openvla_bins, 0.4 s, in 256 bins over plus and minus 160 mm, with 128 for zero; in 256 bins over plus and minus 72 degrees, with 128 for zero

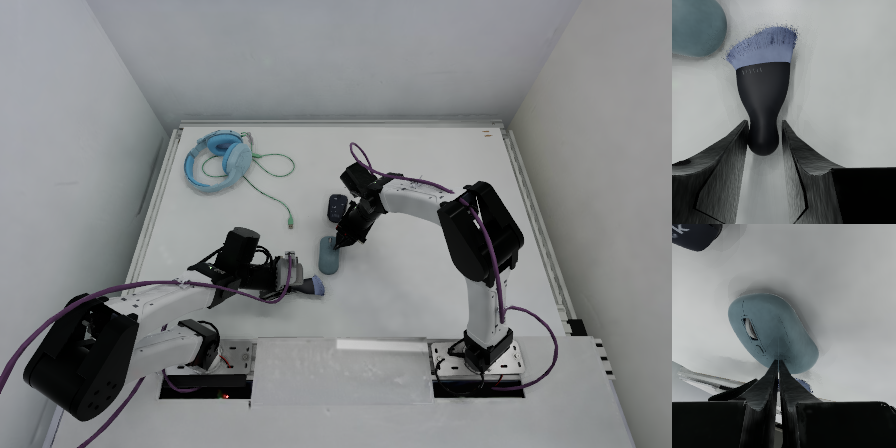R 6 53 897, -39 44 81, 80 60 6, 0. L -106 154 845, 79 20 57, 6 91 -40, 25. Camera 856, 0 -49 -87

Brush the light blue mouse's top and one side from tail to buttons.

128 128 129 128 128 128 0 128 128 128 127 128 127 0
